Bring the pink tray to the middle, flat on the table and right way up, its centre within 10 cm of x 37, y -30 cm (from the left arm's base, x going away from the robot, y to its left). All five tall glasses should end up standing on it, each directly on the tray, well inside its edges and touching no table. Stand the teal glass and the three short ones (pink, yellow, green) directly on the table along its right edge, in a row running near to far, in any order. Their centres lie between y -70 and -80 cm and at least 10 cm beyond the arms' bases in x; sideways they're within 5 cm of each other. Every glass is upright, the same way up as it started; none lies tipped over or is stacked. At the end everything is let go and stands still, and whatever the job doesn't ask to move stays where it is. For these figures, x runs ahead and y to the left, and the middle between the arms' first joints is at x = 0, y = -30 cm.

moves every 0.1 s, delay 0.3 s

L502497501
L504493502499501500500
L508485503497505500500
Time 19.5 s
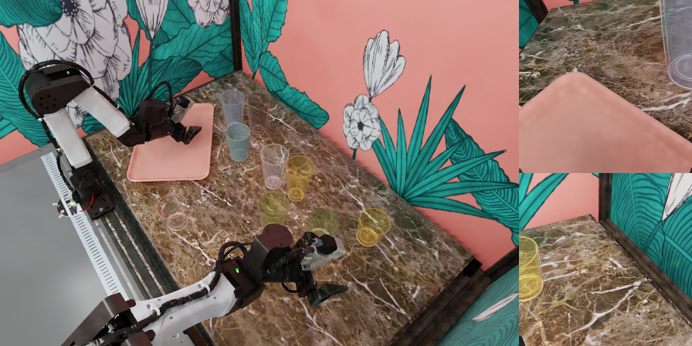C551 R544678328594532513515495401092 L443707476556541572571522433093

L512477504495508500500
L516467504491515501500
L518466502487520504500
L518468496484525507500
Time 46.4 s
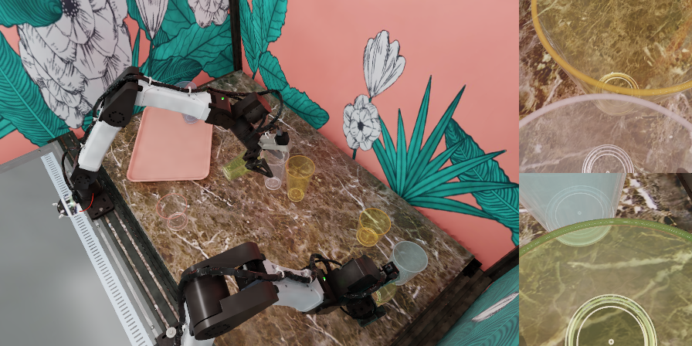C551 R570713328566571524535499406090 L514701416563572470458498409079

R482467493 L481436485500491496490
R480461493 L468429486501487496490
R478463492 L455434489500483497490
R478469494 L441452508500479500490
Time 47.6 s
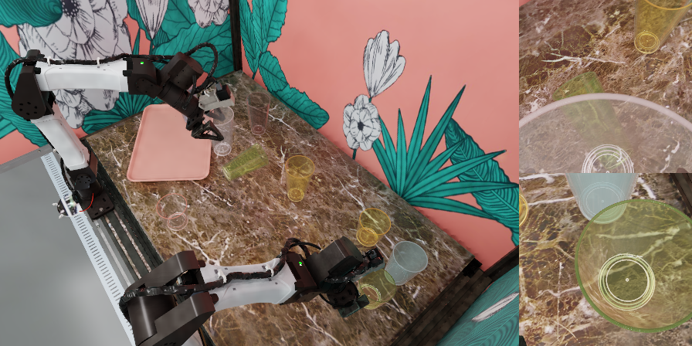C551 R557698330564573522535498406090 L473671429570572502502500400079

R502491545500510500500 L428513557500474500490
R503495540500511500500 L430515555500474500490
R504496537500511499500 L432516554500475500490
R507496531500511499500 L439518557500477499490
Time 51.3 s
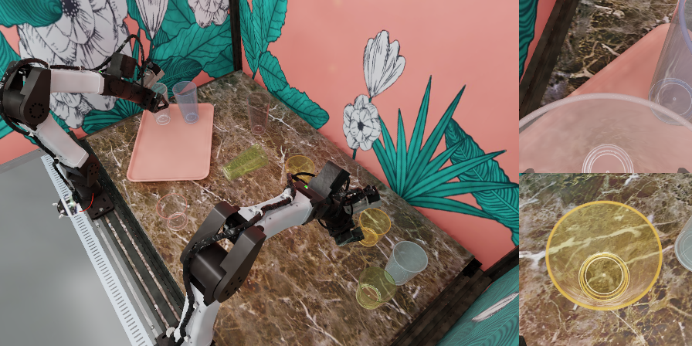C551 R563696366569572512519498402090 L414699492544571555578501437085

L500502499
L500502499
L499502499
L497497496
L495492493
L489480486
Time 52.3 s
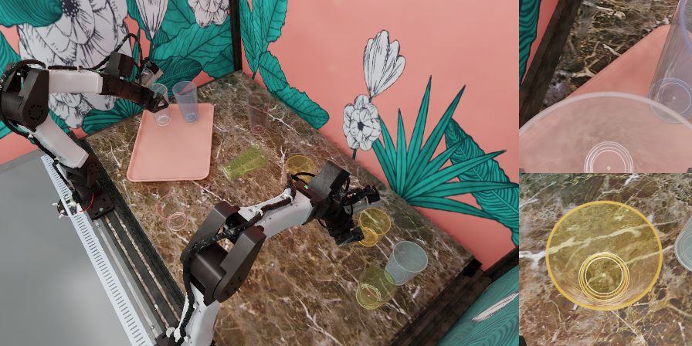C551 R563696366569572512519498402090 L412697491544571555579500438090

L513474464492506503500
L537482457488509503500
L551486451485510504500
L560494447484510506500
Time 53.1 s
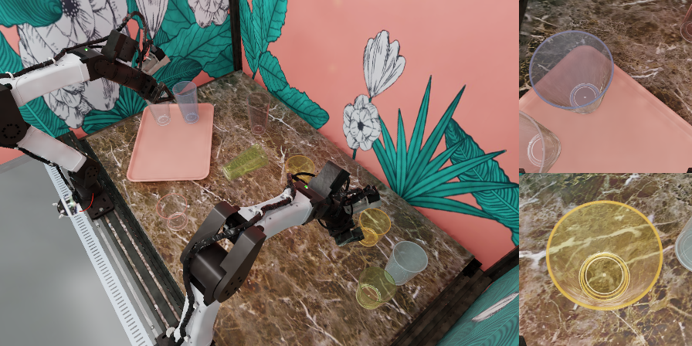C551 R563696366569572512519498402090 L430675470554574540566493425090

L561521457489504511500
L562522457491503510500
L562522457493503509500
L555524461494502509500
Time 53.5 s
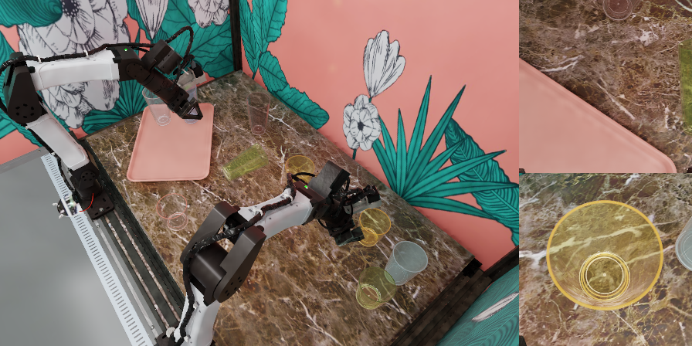C551 R563696366569572512519498402090 L454680453551584520556486418090

L549524466495502509500
L534526478497500508500
L523528487499499507500
L509524494500499506500
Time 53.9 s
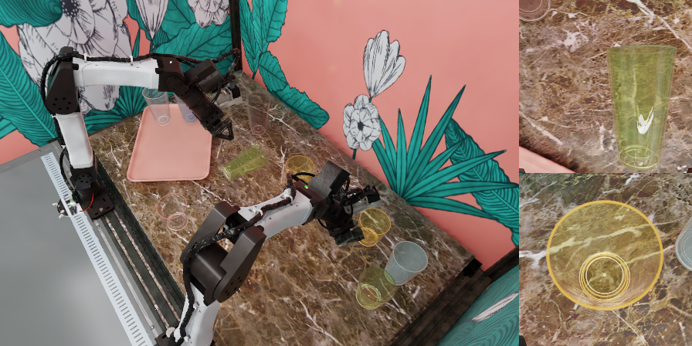C551 R563696366569572512519498402090 L478688439546588508550482415090

L506518499502499504500
L504508500503499501500
L503502500503499500500
hold
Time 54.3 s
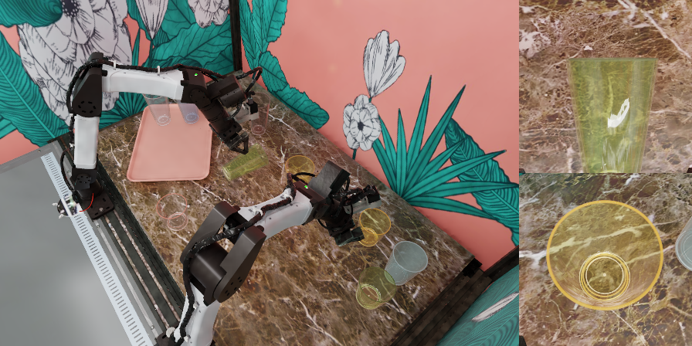C551 R563696366569572512519498402090 L486697434541591504550481416090

L499501499
L498502499502500502500
L498502498502500502500
L498502498
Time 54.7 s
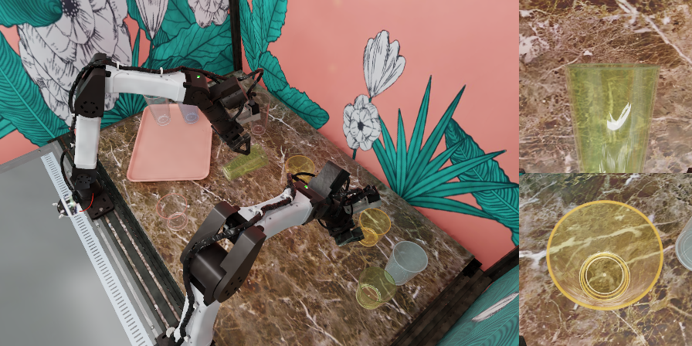C551 R563696366569572512519498402090 L487698435542591504551481416090

L498502499
L497502500
L497502501
L497502500
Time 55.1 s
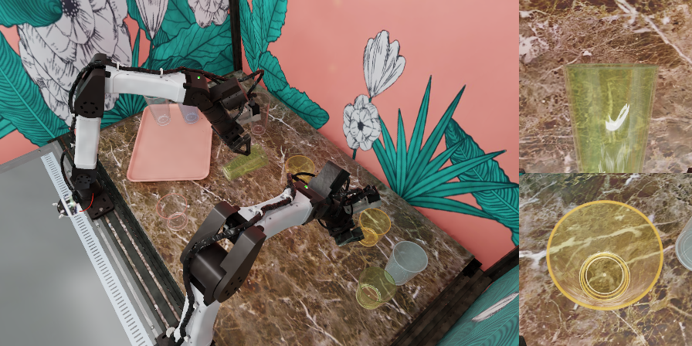C551 R563696366569572512519498402090 L487698434541591506551482416090

L497502500
L498501500
L498501500
hold
hold
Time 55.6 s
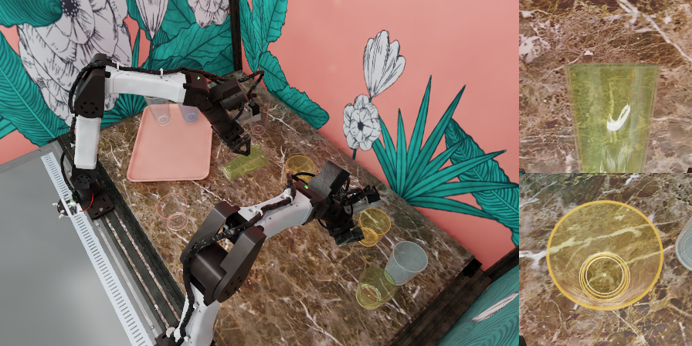C551 R563696366569572512519498402090 L487698434541591506551483416090

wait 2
L502504498499501502500
L504507496498501504500
L507513496496502508500
L507518494494503510500
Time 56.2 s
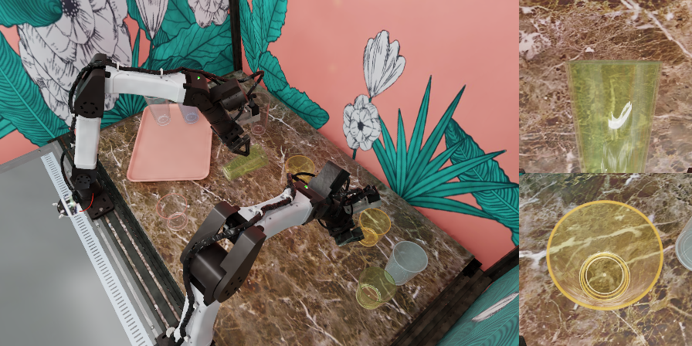C551 R563696366569572512519498402090 L487698434540591506551483416090

L505523494492503513500
L501527493490504515500
L499527493489505517500
L497527492489506518500
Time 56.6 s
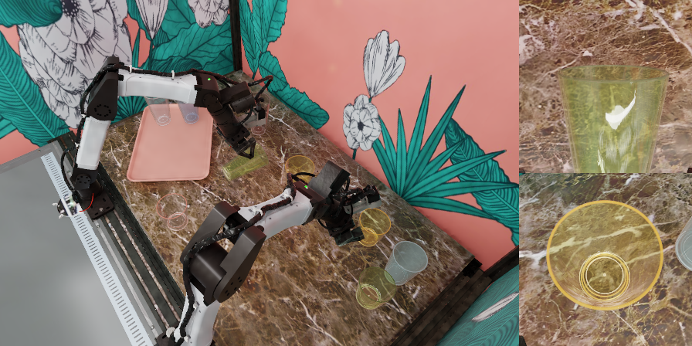C551 R563696366569572512519498402090 L490703434534594504552485416090

L494523493489505517500
L491521494490504516500
L488515495491503513500
L488511495493503511500
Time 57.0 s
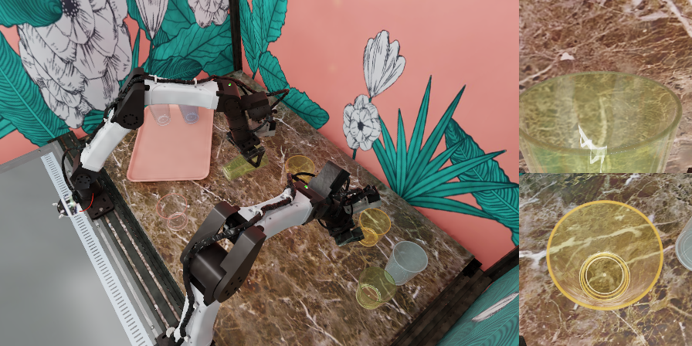C551 R563696366569572512519498402090 L494711433520598495551485415090

L487505496494502508500
L489502497495502505500
L489500497496501504500
L492500498497501503500
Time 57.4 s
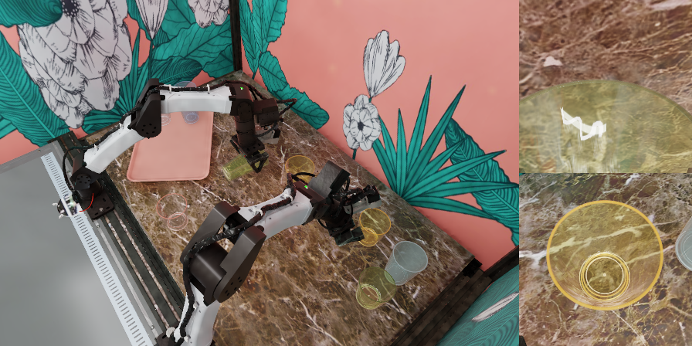C551 R563696366569572512519498402090 L494717432510599489550486415090

L493500498497501502467
L494500498497501502467
L495500499497500502480
L495500499498500502484
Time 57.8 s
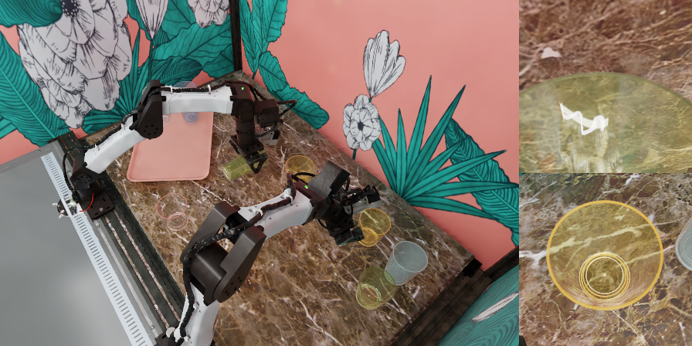C551 R563696366569572512519498402090 L493717432507599488550486415084

L497500499499500501484
L499500499500500500484
L499495499501499499490
L498490499502499498490
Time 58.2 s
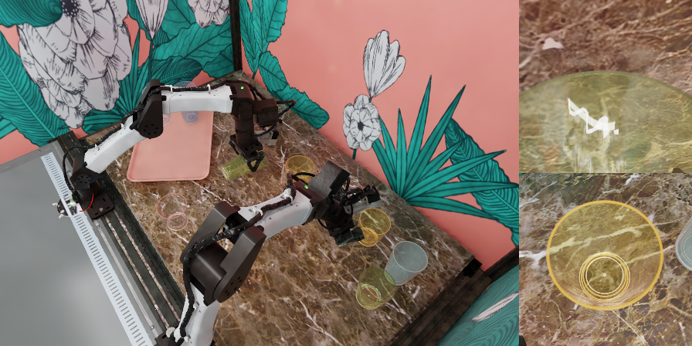C551 R563696366569572512519498402090 L492717432506599486550485415074

L496478500507496495490
L495466502511494492490
L492453507518491487490
L496440511524489480490
L497434516530487474490
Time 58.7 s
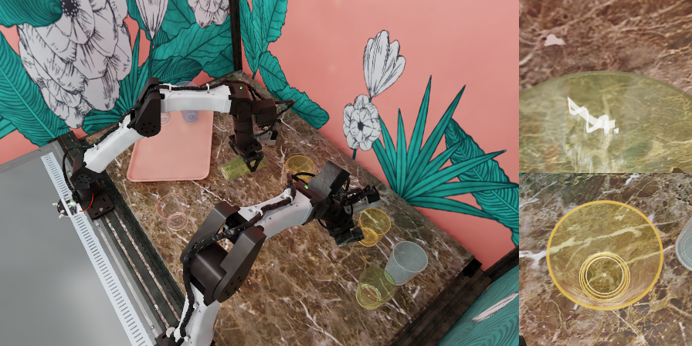C551 R563696366569572512519498402090 L490717432506599487551486415074

L498434521533485470490
L495441528536482468490
L493448533537481467490
L490452537539480466490
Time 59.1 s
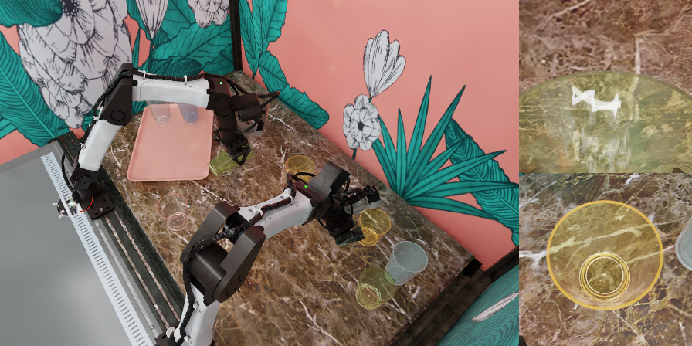C551 R563696366569572512519498402090 L481706432514599505556496418074

L489451539540479464490
L489450540540479462490
L489449540539479462490
L490449539537481463490
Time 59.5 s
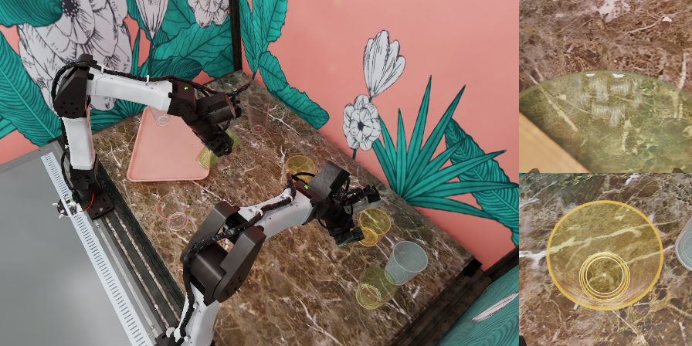C551 R563696366569572512519498402090 L471699438529588537566509426074

L490449537534482464490
L489450534531484466490
L487450532529485468490
L486452530526486469490
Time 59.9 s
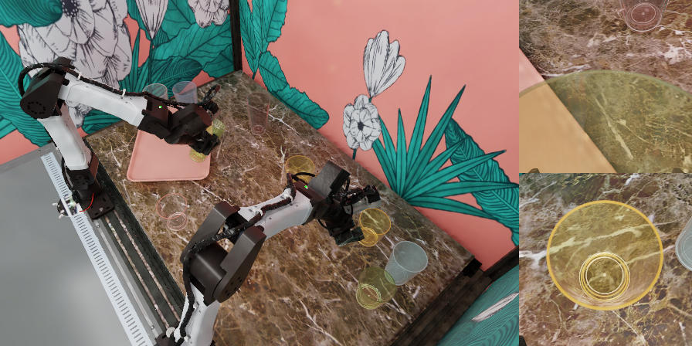C551 R563696366569572512519498402090 L461697447538565566577516439074

L483453531524486471490
L479457531522487472490
L476459531520488473490
L475468530516490475490
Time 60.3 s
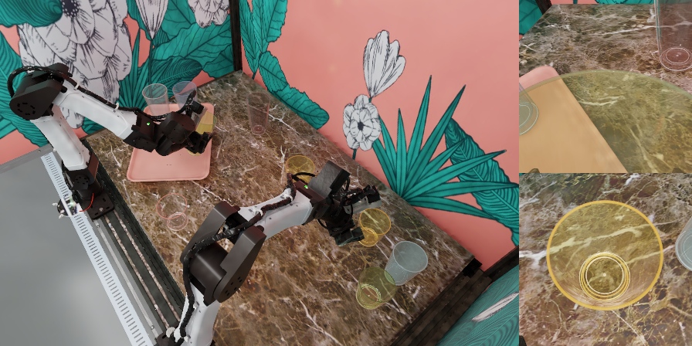C551 R563696366569572512519498402090 L455696454542543580583517447074

L476476529513492478490
L483484523510494481490
L492489516508497483490
L501485509507499483490
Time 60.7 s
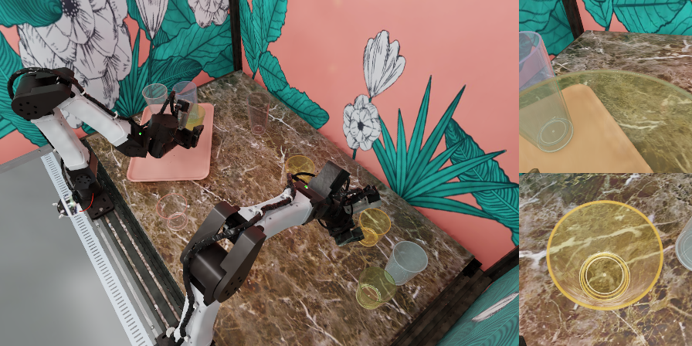C551 R563696366569572512519498402090 L446696462539527588589514456074

L504480506507499483490
L503478504506499485490
L502478503505499487490
L501479503505499488490
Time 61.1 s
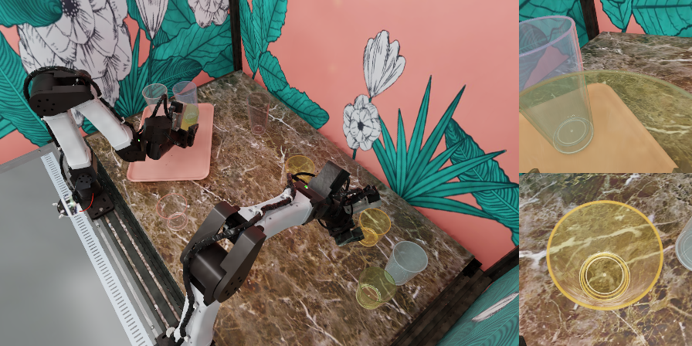C551 R563696366569572512519498402090 L442700467537523590591512459074

L500479503505498489490
L500479503504498489490
L500479503504498489490
L500480502504498490490
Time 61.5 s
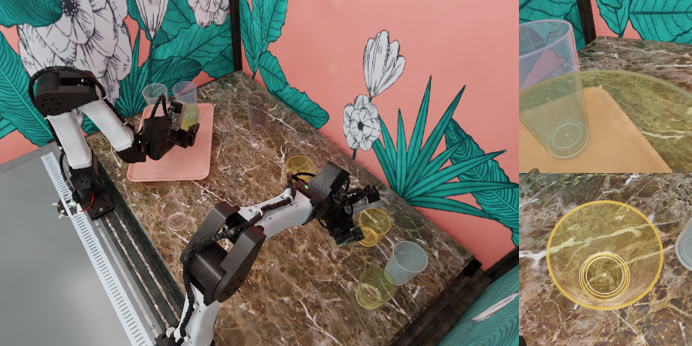C551 R563696366569572512519498402090 L442700467539521590590511458074

L500481502504498490490
L500484502503498492490
L499487502502498494490
L499491501502499496490
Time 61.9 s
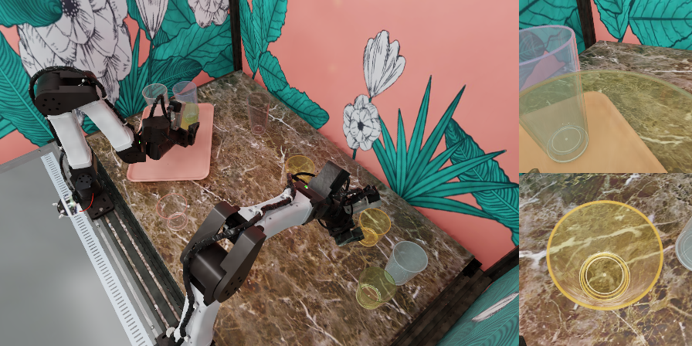C551 R563696366569572512519498402090 L443698467539518590591508459074

L500494500
hold
hold
L500503499
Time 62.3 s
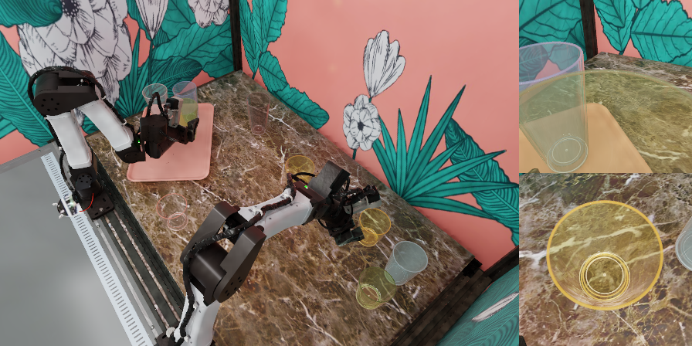C551 R563696366569572512519498402090 L443695468539514591592504460074

L500503499
L500503499
L501502500
L501502500
L501502500
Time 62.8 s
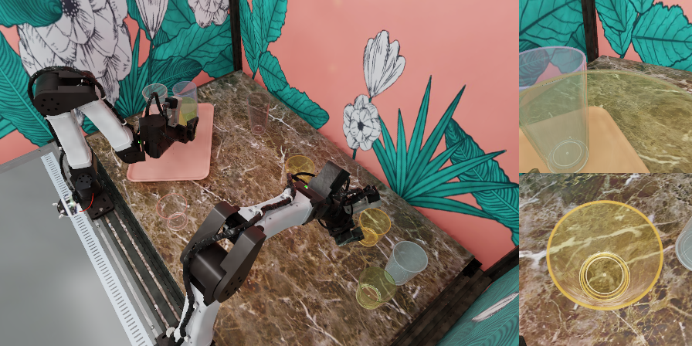C551 R563696366569572512519498402090 L442694468539513591592503461074

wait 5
R506503503 L501507500
R512507505 L501512500
R524517508 L500516500
R534528512 L500515500
R540538515 L500508500
R538543514 L500504500
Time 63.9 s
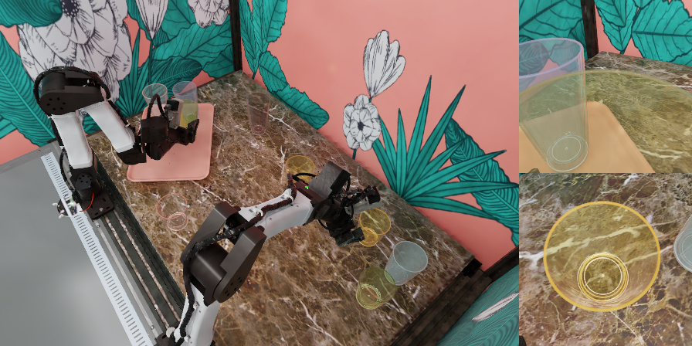C551 R564696366569572512519498402090 L442697468539514591592505460074

R531534514 L499504500500500500519
R526523514 L499504500499500501519
R518512512501498498500 L499504500499500501516
R512508511 L499504499
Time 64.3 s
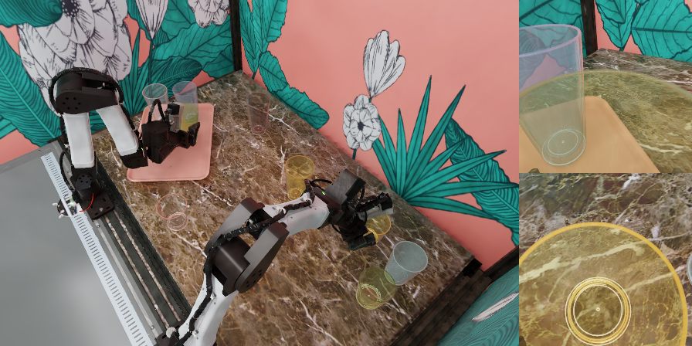C551 R574706367568573510517497402090 L443700468539513591592503460075

R508508509 L498501497
R507509508 L497498494
R506510508500499500471 L494489488
R506510508500499500471 L491481483
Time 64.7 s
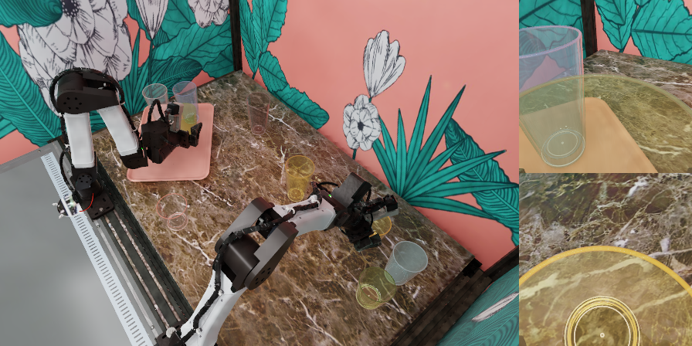C551 R578708368569572511518497402090 L443700468539512591592502460090

R502505505500499500484 L489477478
R496500500500499501484 L487480477498498504500
R481493492500499501484 L487485478497498507500
R467487486500498501490 L488488479497499509500
